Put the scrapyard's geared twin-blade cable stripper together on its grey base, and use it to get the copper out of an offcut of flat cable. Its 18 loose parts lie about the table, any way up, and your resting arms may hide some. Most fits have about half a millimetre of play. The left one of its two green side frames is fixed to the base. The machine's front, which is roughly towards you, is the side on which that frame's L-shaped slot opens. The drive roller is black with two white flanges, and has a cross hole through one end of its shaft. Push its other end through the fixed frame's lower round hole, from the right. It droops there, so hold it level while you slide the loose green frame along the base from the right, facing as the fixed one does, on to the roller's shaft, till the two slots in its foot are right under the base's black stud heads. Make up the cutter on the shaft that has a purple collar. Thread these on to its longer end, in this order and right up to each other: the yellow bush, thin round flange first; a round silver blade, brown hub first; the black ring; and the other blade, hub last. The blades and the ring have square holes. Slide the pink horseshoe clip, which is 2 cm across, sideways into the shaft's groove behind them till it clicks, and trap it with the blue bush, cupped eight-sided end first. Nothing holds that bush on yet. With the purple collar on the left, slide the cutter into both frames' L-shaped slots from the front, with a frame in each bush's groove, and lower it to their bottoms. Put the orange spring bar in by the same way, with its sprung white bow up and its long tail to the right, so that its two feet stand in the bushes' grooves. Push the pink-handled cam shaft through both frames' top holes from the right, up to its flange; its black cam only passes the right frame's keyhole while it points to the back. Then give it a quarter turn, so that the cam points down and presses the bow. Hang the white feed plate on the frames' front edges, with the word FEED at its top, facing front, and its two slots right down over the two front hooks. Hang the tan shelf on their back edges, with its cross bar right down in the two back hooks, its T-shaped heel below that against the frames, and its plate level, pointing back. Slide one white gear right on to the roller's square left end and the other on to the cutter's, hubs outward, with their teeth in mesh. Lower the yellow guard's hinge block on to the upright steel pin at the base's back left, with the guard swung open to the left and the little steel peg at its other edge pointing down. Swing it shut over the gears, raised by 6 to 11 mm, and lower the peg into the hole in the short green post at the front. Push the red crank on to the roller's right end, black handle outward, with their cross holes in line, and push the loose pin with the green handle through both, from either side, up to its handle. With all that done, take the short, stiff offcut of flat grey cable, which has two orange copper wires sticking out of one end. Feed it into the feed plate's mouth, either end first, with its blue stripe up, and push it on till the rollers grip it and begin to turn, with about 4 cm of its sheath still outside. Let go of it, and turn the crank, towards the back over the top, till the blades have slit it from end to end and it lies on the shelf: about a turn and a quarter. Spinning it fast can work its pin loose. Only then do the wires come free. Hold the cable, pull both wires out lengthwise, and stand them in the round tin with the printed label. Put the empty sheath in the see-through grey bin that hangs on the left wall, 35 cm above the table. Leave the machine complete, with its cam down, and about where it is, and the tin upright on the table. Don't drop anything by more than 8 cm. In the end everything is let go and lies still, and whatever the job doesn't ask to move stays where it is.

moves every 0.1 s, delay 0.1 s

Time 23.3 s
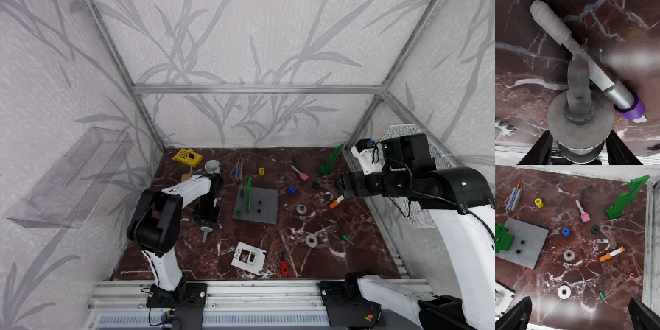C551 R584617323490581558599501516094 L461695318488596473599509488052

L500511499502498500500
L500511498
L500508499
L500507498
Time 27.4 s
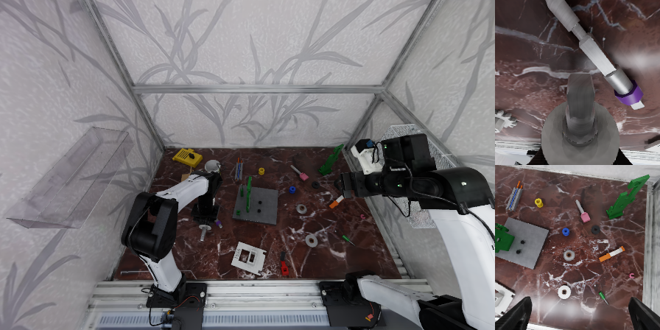C551 R584617323490581558599501516094 L461690317488596474599509490040

L501495502
L501497501
hold
hold
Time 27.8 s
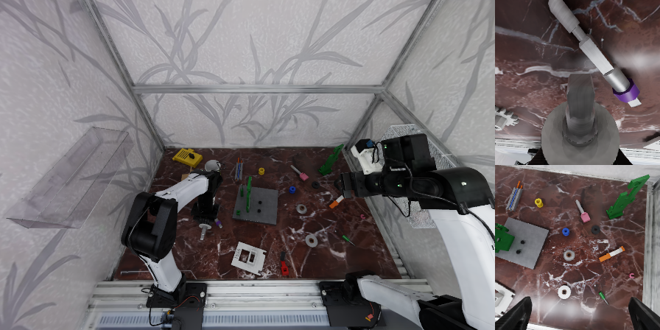C551 R584617323490581558599501516094 L461689318488596474599509490040

hold
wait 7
R489505514496507510500 L510496492500513499490
R478510527492514521500 L519491485500527499490
R470515538487520530500 L525488477499539499490
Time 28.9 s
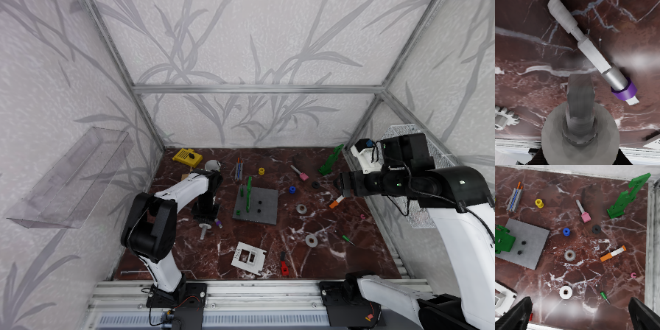C551 R582619326487582556599507512094 L464687317487597477598509482040

R466516542486523534500 L524488471497544500490
R465514540486526535500 L516491468495544502490
R465512538485527535500 L512493469495545503490
R465513537484528535500 L514494475497545504490
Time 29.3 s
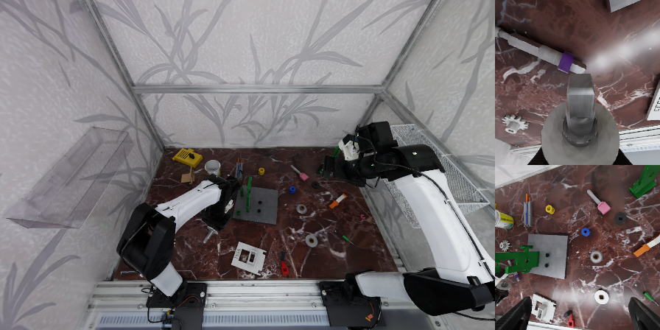C551 R572627340472585544590540480094 L474682307479597486577507437040

R464514537482528534500 L518494481499546504490
R465517535479528533500 L531495498504544503490
R465517535478528532500 L542495514509541501490
R466519533476528531500 L556494529515536498490
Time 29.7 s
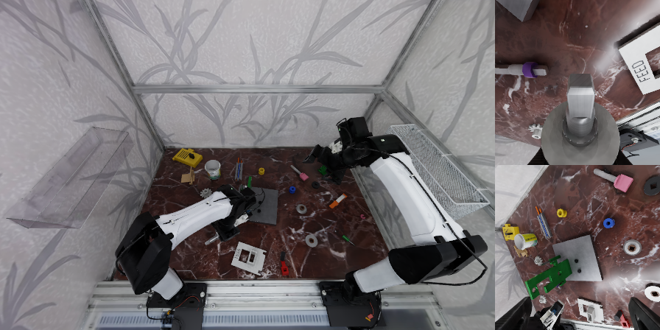C551 R563634349460584536569554451094 L483678303475597499546511412040

R466520531475527530500 L566496537518533496490
R467521529473527529500 L572499536519530496490
R468522527472526528500 L576498533520528495490
R469523526470526526500 L579496528520526495490
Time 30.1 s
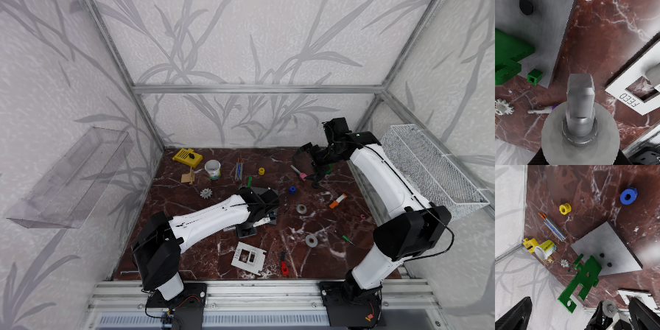C551 R555643359446580527537551422094 L504675311484596522517525405040

R470524524469525525500 L582494524521525494490
R471525522468524524500 L576501535519520499490
R472527520466524523500 L569508547518516504490
R479517513476517517500 L549523563514509511490
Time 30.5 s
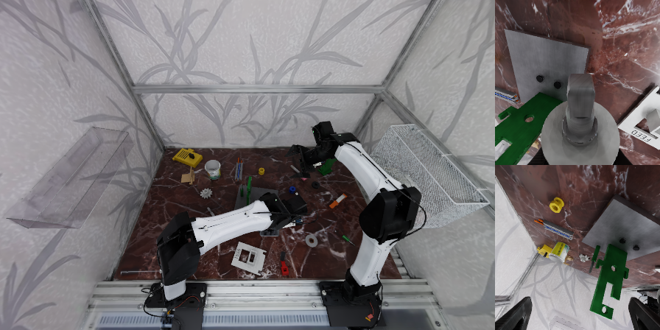C551 R547653366435574518506528404094 L528672317495591540496540408040

R486506507485510511500 L528534573511504516490
R492497501493505507500 L502532561508501515490
R496496500496502504500 L484526546505500513490
R497498499497501503500 L476515525504501509490
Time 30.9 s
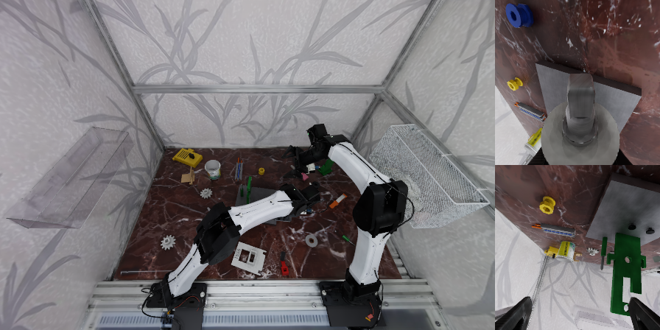C551 R544655368431570516495517402094 L533680335485587547490546412040

R498499499 L480511515503502505490
R498501498 L487510508503502503490
R499501499 L496500509504502499490
R499501499 L504493511506502497490
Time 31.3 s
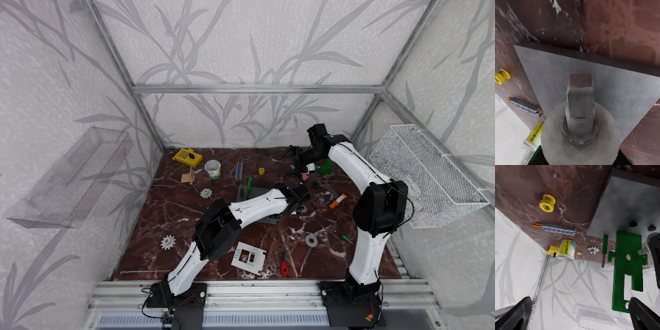C551 R544655368430570516495517402094 L527685336479587545485542411040

R499501499 L504492511505501496490
R499501499 L503495510505501498490
R499501499 L502497509504500498490
R499501499 L502497509504500498490
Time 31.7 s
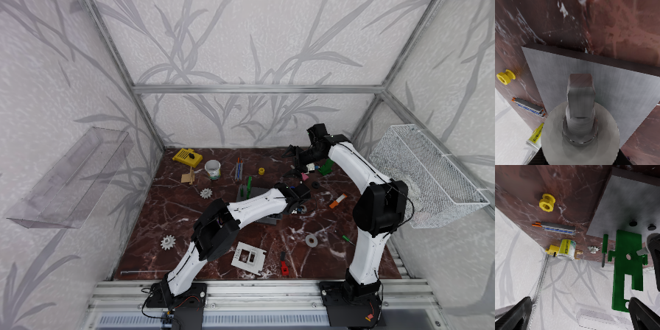C551 R543654368430569516495517402094 L528683337481586546485544411040

R500503499 L502497509504500498490
R500503498 L502497509504500498490
R500503498 L502497509504500498490
R501502498 L502497509504500498490
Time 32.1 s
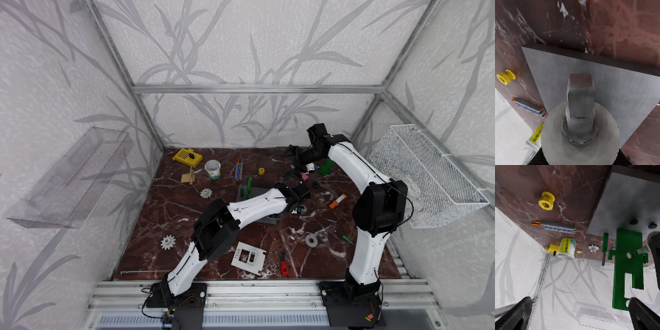C551 R543654368429569515495516402094 L528683337481586546485544412040

R501502498 L501498508504500498490
R501503498 L501498506503500499490
R501503499 L500499503
R501503499
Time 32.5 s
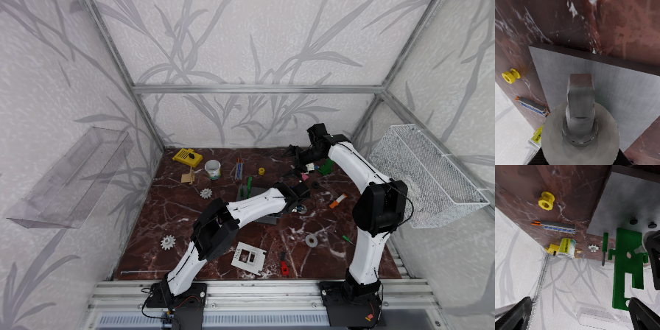C551 R543654368429569515495516401094 L528683339481585549486547413040

R501502499
R501502499
R501502499 L498499502
R501502499 L495498502502500499490
R501502499 L494498502
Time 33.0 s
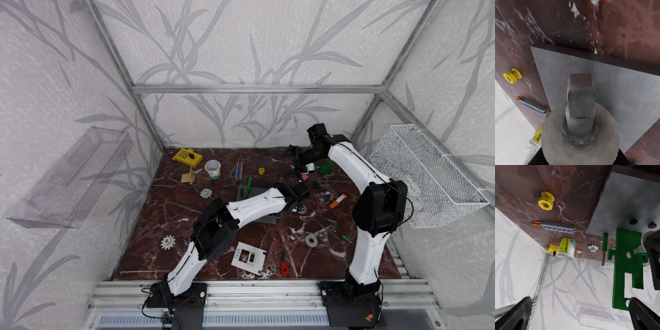C551 R543654368429569515495516401094 L527683339482585549485547413040

R501502499 L493497503503499499490
L495496505503499499490
L495498504
L497499503
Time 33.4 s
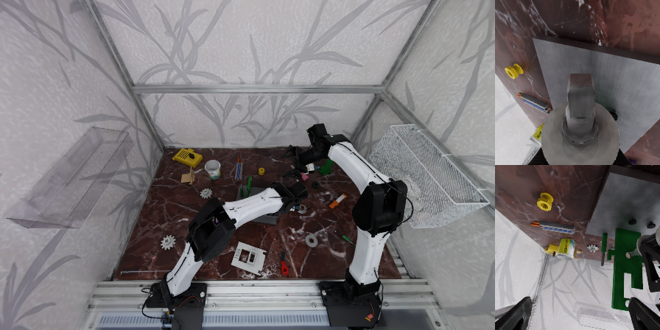C551 R543655368429569515495516401094 L525682340482584551486549414040

hold
hold
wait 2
L496501500
L492500501
